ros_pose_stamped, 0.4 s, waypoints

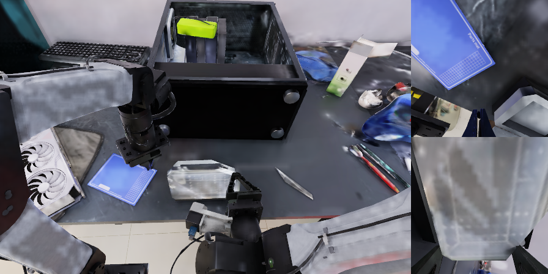R 170 -69 85, 97 7 -24, 24 0 97, 79. L 239 135 86, -6 3 -100, 52 -85 -6, 5. Camera -67 10 564, 63 -3 -77, -3 -100 1
right_pose: {position: {x: 0.1699, y: -0.0695, z: 0.0853}, orientation: {x: 0.542, y: 0.570, z: 0.456, w: 0.417}}
right_gripper: {position: 0.0793}
left_pose: {position: {x: 0.2388, y: 0.1353, z: 0.0855}, orientation: {x: -0.962, y: -0.270, z: 0.026, w: 0.023}}
left_gripper: {position: 0.0053}

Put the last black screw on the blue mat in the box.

right_gripper: {position: 0.0699}
left_pose: {position: {x: 0.2489, y: 0.0807, z: 0.1017}, orientation: {x: -0.996, y: -0.080, z: 0.041, w: -0.001}}
left_gripper: {position: 0.0000}
